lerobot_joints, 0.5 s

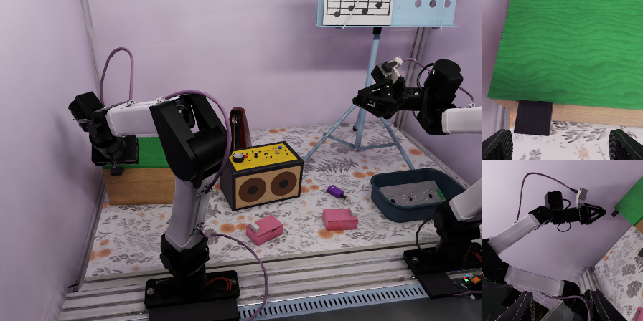R joints 2 63 37 47 -82 72, 237 -129 345, 11 99 4, 62 -3 -78, 30. L joints 41 74 56 -33 28 32, 310 463 187, 72 -1 -69, -2 -100 -1, 53. Camera -568 289 688, 84 -13 -52, -15 -99 1
{"right_j1.pos": 2.1, "right_j2.pos": 63.1, "right_j3.pos": 37.1, "right_j4.pos": 46.8, "right_j5.pos": -81.9, "right_j6.pos": 71.9, "right_grip.pos": 32, "left_j1.pos": 40.6, "left_j2.pos": 74.1, "left_j3.pos": 55.6, "left_j4.pos": -32.9, "left_j5.pos": 28.3, "left_j6.pos": 32.1, "left_grip.pos": 57}

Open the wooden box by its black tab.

{"right_j1.pos": 2.1, "right_j2.pos": 63.1, "right_j3.pos": 37.1, "right_j4.pos": 46.8, "right_j5.pos": -81.9, "right_j6.pos": 71.9, "right_grip.pos": 32, "left_j1.pos": 43.4, "left_j2.pos": 80.2, "left_j3.pos": 59.3, "left_j4.pos": -37.3, "left_j5.pos": 28.6, "left_j6.pos": 37.2, "left_grip.pos": 57}
